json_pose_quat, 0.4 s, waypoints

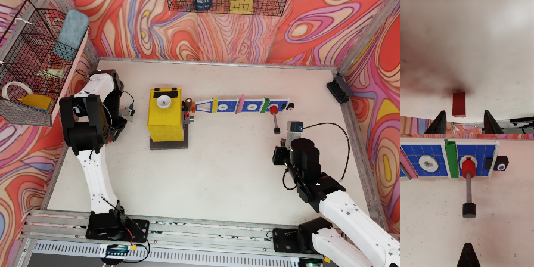R 295 -228 127, 85 7 -53, 7 -100 -2, 0. L 329 402 30, -43 20 -88, -49 -87 4, 40. Camera -87 24 853, 48 3 -88, 6 -100 0
{"right": {"position": [0.295, -0.228, 0.127], "rotation": [0.026, -0.873, -0.026, -0.486], "gripper": 0.000}, "left": {"position": [0.329, 0.402, 0.030], "rotation": [0.045, -0.937, 0.248, 0.241], "gripper": 0.040}}

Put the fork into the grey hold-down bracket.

{"left": {"position": [0.332, 0.406, 0.017], "rotation": [0.052, -0.942, 0.246, 0.222], "gripper": 0.039}}
